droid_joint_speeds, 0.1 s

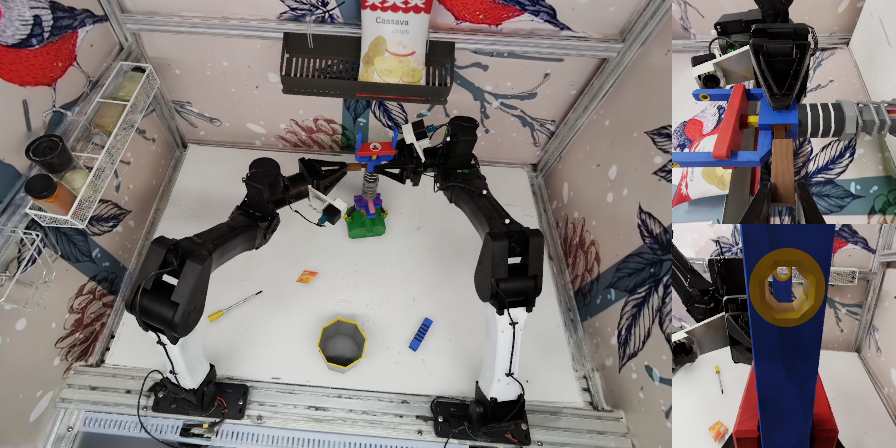R joints 11 131 110 17 -88 -6, 486 -46 278, -14 99 -1, 99 14 2, 32. L joints -18 104 65 41 39 89, 459 36 278, 54 -84 0, 0 1 -100, 14. Camera -92 14 935, 53 3 -85, 8 -100 1

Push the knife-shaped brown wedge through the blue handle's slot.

[0.01, 0.00, -0.01, 0.02, 0.01, 0.02, 1.00, -0.05, 0.04, 0.05, -0.02, -0.05, 0.00, 1.00]
